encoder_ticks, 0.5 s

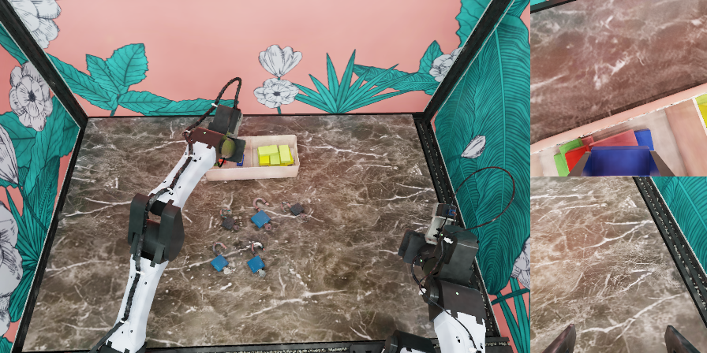R joints -16 46 31 -27 1 0, 257 -384 138, 71 -22 -67, -30 -95 0, 68. L joints -25 148 135 -46 -3 -5, 580 80 49, 49 -14 -86, -28 -96 0, 42. Camera -10 3 920, 49 -2 -87, -3 -100 0
1870,2574,2405,1738,2057,2048,68,1759,3729,3582,1528,2018,1995,42

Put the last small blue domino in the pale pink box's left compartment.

1870,2574,2405,1738,2057,2048,68,1762,3729,3582,1528,2018,1995,32
